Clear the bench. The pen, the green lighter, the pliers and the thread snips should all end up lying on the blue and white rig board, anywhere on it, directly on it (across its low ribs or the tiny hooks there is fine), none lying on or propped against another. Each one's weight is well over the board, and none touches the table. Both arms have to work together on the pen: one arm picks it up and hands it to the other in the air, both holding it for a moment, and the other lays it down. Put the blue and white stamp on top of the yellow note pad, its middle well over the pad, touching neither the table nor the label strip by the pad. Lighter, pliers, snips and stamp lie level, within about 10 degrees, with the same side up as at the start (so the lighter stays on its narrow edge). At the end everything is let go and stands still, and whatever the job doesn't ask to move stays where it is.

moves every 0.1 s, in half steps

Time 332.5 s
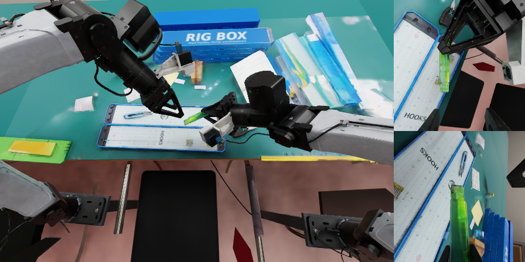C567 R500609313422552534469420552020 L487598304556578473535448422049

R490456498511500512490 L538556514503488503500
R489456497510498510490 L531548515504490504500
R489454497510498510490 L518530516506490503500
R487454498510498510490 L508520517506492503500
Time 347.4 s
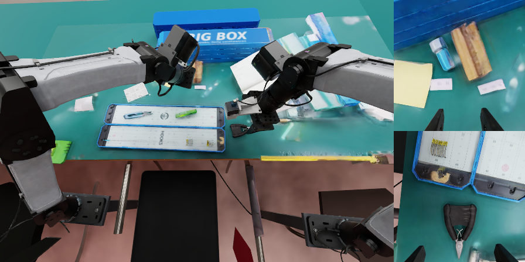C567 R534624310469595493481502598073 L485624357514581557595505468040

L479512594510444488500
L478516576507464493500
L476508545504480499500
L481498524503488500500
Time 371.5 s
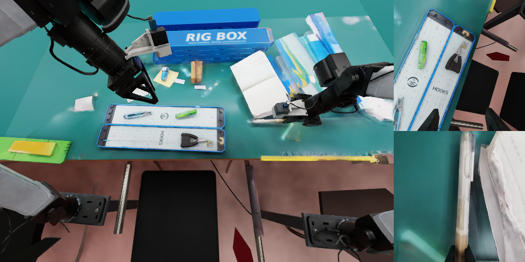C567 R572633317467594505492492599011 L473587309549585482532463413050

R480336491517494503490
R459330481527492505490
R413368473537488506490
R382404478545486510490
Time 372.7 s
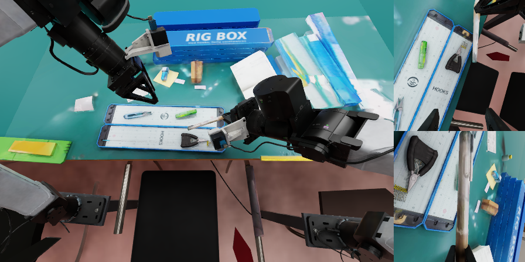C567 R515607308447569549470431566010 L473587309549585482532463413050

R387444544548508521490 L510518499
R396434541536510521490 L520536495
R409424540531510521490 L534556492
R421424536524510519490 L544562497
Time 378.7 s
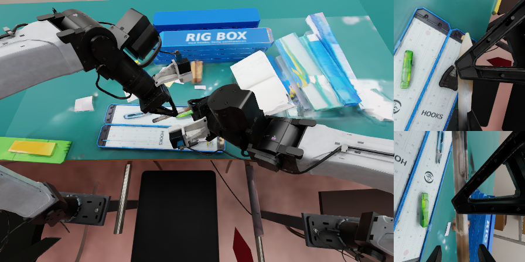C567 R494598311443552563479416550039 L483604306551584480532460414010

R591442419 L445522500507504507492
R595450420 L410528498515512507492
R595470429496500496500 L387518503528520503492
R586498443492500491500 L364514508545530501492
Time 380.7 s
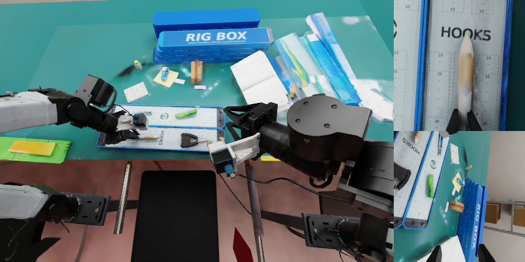C567 R513584296441549564481415548039 L444639304542591499501498400010

R512524489494498494500 L489502505503500506492
R512524489494498494500 L487504504503500506492
R512524489494498494500 L489504505
R510520490494500494500 L489504505
R507510493 L487504504
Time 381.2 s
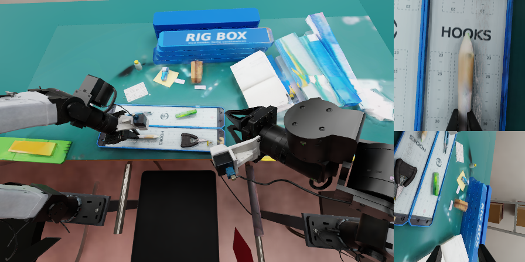C567 R515587295443552563478416550039 L444639304542591499501498400010

R504502496 L487504504
L487504504
R500498497 L487504504
L487504504
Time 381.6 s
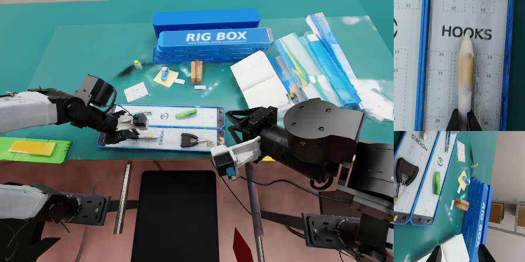C567 R515587295443553563478416550039 L444639304542591499501499400010

L489502503
L490502504
L490502504
L491502503
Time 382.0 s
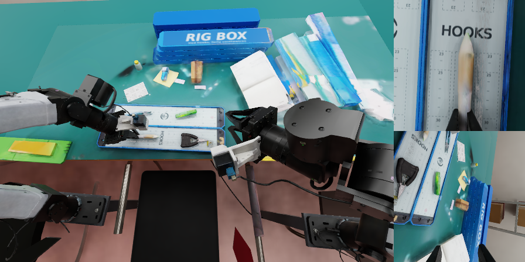C567 R515587295443553563478416550039 L444639304542591499500499400010

L491502503
L493502504
L493502504
L493502504
L493502504
L493502504
L493502504
L493496504500498503514
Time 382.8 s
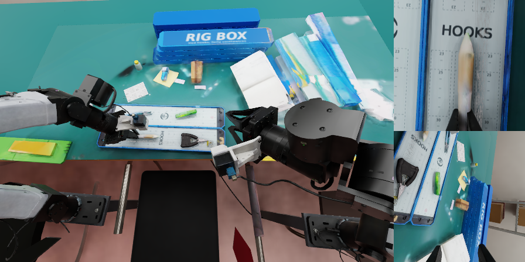C567 R515587295443553563479416551039 L444639304542591499500499400010

L494490503500500503511
L494486503500500503520
L496484510506498503511
L498450510504498502506
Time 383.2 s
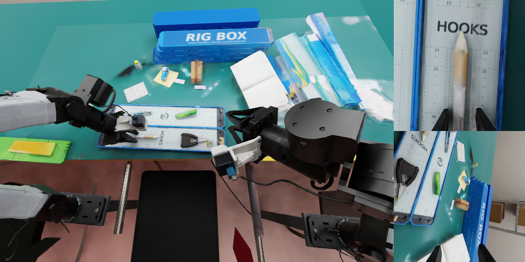C567 R515587295443553563479416551039 L443639303540592497500497400030

L501416510506500500500
L507382507
L510364499
L506378486
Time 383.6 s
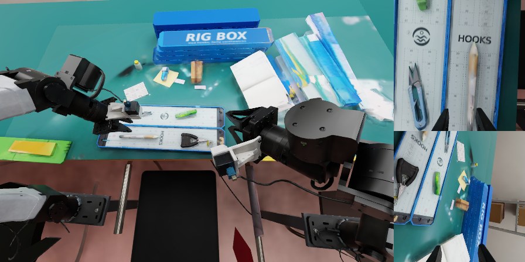C567 R515587295443553563479416551039 L443623308539592504501503400030

L503394475493502498500
L502434470490502498500
L502462470490502498500
L505480476493502496500
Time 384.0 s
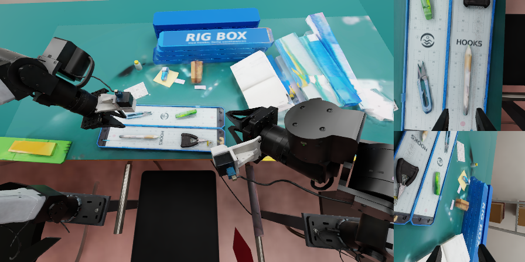C567 R515587295443553563479416551039 L442615306538593501501500400030

L509480483496502496500
L510480490500502494500
L512480492500502494500
L513478493502502493500
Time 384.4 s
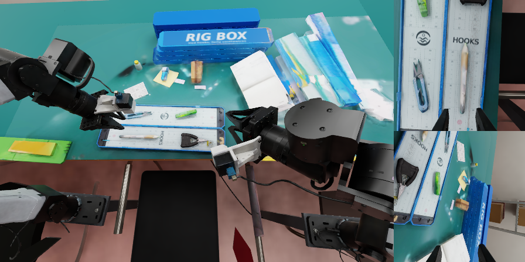C567 R515587295443553563479416551039 L441615305537593500501499400030

L513478493502502493500
L513478493502502493500
L513478493502502493500
L513478493502502493500
L513480496502502493500
L511484497502500493500
L510490499
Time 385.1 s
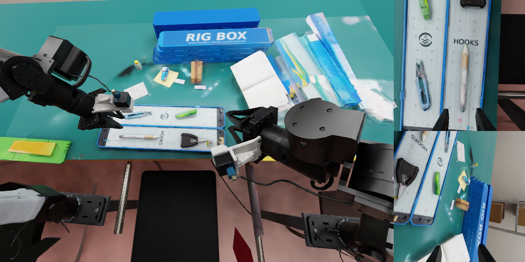C567 R515587295443553563479416551039 L442613305538593501501501400030

L509494497
L509496497
L509496497
L509496497
L509496497
L509496497
L509496497
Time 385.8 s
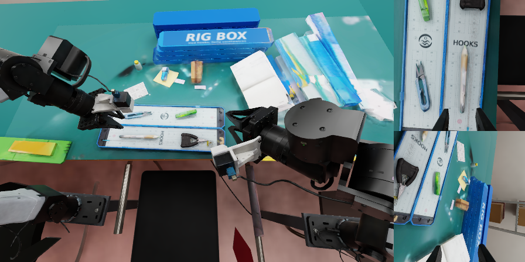C567 R515587295443553563479416551039 L442613305539592501501500400030

L506496497
L504498499
hold
hold
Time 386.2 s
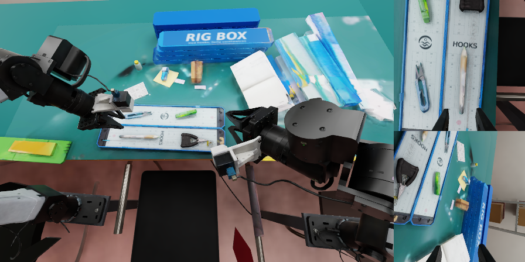C567 R515587295443553563479416551039 L442612305540592500502500400030

hold
hold
hold
hold
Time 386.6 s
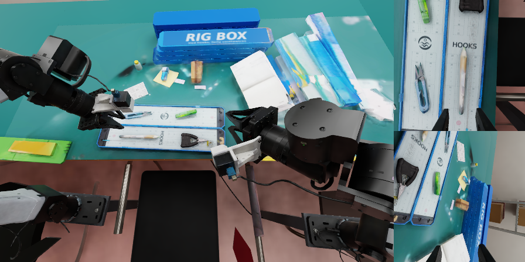C567 R515587295443553563479416551039 L443612305540592500501500400030

hold
hold
hold
hold
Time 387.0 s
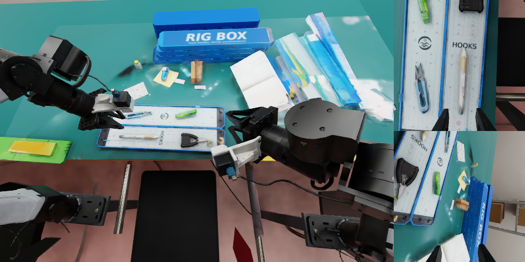C567 R515587295443553563479416551039 L443612305540592500501500400030

hold
hold
hold
hold
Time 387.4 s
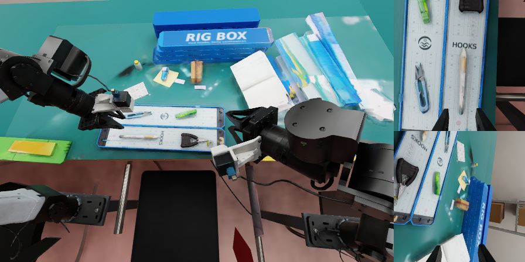C567 R515587295443553563479416551039 L443612305540592500501500400030

done
